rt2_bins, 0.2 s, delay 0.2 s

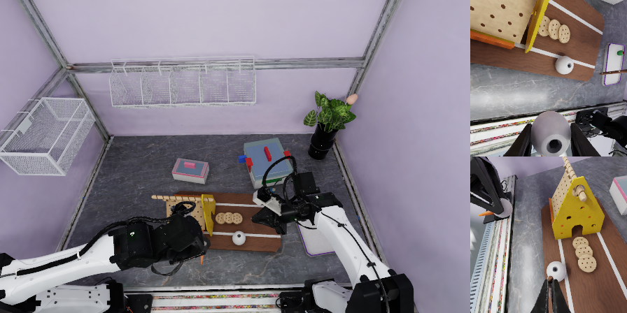R 206 -127 180, 6 86 -50, 97 -17 -17, 5. L 130 36 176, 33 -42 -84, 12 -87 48, 37. Camera -118 -63 881, 64 -1 -77, -2 -100 -1

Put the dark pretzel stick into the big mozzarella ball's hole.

0 128 130 114 129 127 129 255 128 128 128 128 128 128 255
